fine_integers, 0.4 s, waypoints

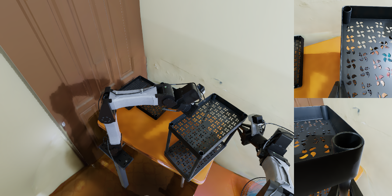R 426 -167 239, 53 81 -26, 84 -54 2, 17. L 329 51 301, 71 -19 -67, -25 -97 1, 3. Camera -221 -104 908, 54 44 -72, 63 -78 0
42560,-16665,23885,-18557,-10355,-14398,1691,32870,5078,30052,27529,-3476,12130,259

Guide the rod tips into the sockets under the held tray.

42595,-16686,23885,-18602,-10291,-14396,1570,32731,5274,29670,27587,-3510,12090,0
